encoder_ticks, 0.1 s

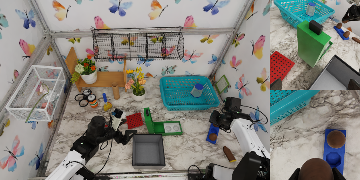R joints -16 70 50 -41 -1 11, 282 -395 119, 46 -13 -88, -48 -87 -12, 42. L joints -30 47 30 -7 29 -6, 214 91 203, 46 -81 -36, -78 -56 28, 91. Camera -132 63 886, 65 -1 -76, -2 -100 -1
1866,2845,2616,1586,2037,2177,42,1711,2583,2393,1967,2383,1980,91

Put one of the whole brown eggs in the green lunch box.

1887,2879,2694,1483,1939,2214,37,1709,2575,2393,1967,2382,1982,91
